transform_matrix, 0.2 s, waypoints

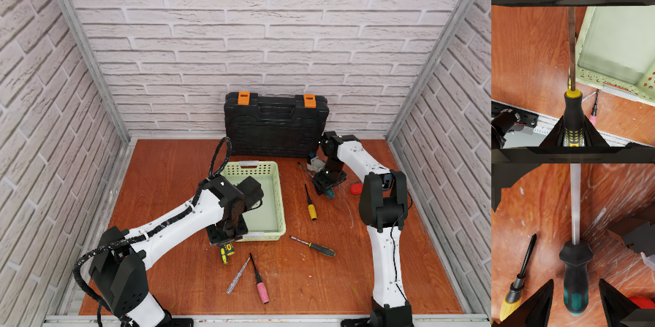R 463 -241 18, -1 -1 -100, 54 -84 0, 61. L 210 117 140, 6 7 -100, 34 -94 -4, 25. Camera -129 64 891, 64 0 -77, -1 -100 0
right matrix: 0.845 0.535 -0.008 0.463 0.535 -0.845 -0.005 -0.241 -0.010 0.000 -1.000 0.018; gripper: 0.061
left matrix: 0.937 0.345 0.061 0.210 0.341 -0.938 0.067 0.117 0.080 -0.042 -0.996 0.140; gripper: 0.025

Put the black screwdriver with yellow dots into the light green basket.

right matrix: 0.843 0.538 -0.012 0.463 0.538 -0.843 -0.006 -0.241 -0.013 -0.001 -1.000 0.015; gripper: 0.060
left matrix: 0.965 0.251 0.071 0.251 0.241 -0.962 0.132 0.108 0.101 -0.110 -0.989 0.155; gripper: 0.000
